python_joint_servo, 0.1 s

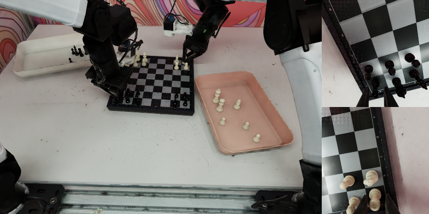R joints 20 139 119 -59 -20 -54, 465 -75 44, 7 38 -92, 97 -24 -3, 22. L joints -32 100 65 -46 -2 -10, 285 128 48, 12 -5 -99, -37 -93 0, 18. Camera -141 -8 483, 66 2 -75, 3 -100 0
right.servo_j([0.357, 2.420, 2.078, -1.025, -0.348, -0.949])
right.gripper.move(0.022)
left.servo_j([-0.566, 1.751, 1.129, -0.811, -0.031, -0.175])
left.gripper.move(0.018)

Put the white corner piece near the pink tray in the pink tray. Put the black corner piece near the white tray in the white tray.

right.servo_j([0.355, 2.418, 2.082, -1.016, -0.347, -0.952])
right.gripper.move(0.021)
left.servo_j([-0.561, 1.762, 1.129, -0.810, -0.026, -0.170])
left.gripper.move(0.017)
